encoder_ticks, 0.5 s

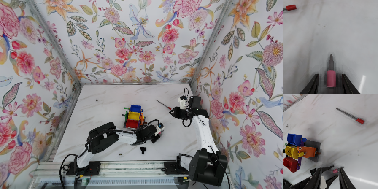R joints -12 71 57 -48 -32 5, 300 -277 189, 50 43 -75, 0 -86 -50, 31. L joints -67 126 68 19 -5 -5, 229 -192 17, 39 -68 -62, -86 -50 0, 41. Camera -120 -61 901, 64 0 -77, -1 -100 0
1907,2854,2694,1501,1684,2099,31,1287,3485,2827,2269,1987,1989,41

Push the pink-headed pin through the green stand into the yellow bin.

1907,2854,2694,1501,1684,2099,31,1287,3487,2828,2270,1988,1989,0
